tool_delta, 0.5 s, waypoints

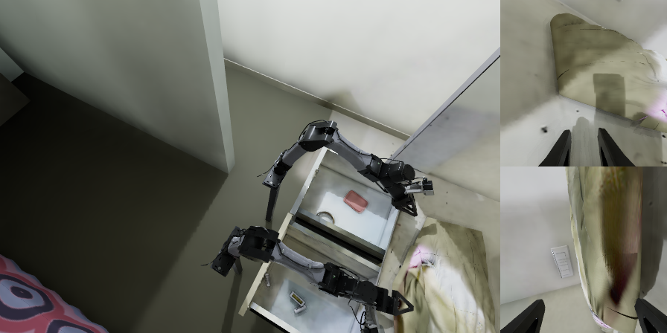R 465 933 -9, 94 22 -26, -17 97 17, 91. L 633 980 312, 65 39 -65, -46 -48 -74, 28. Camera 1256, 0 89 46, 100 0 0

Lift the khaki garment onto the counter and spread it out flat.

R507536453484504439484 L458566515516504553477
